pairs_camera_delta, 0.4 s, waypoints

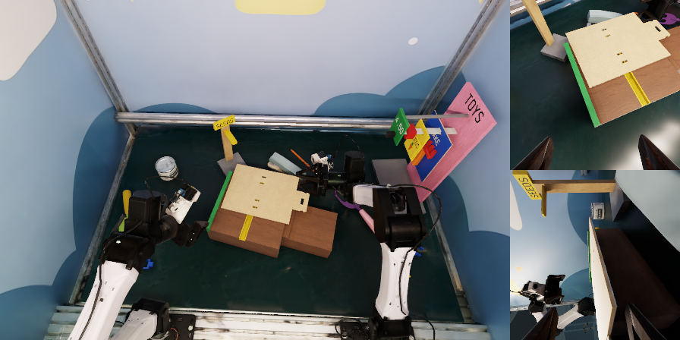R 150 33 1015, -99 -3 13, 8 59 80, 60. L -167 129 828, 47 -11 88, 78 51 -36, 81. Camera 963, -1 -56 -83

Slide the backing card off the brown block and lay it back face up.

R: position x=-6 y=-13 z=+4 rotation rx=+1.0 ry=+1.3 rz=+1.0 grip=-1 | L: position x=+0 y=+0 z=+1 rotation rx=+0.5 ry=-0.4 rz=+0.1 grip=-1
